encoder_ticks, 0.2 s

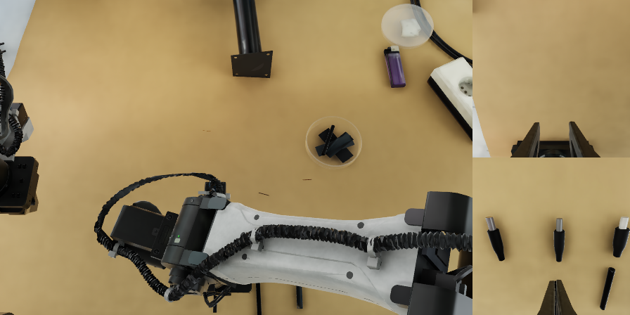R joints 73 115 79 -53 3 73, 114 38 26, 4 -1 -100, 0 -100 1, 2. L joints -1 75 51 -67 0 -1, 197 308 94, -1 0 -100, 0 -100 0, 30. Camera 2 -3 711, 40 2 -92, 1 -100 -1
2879,3357,2944,1440,2077,2880,2,2038,2904,2631,1287,2048,2040,30

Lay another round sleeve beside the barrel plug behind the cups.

2877,3361,2942,1442,2075,2877,0,2038,2904,2631,1287,2048,2040,31
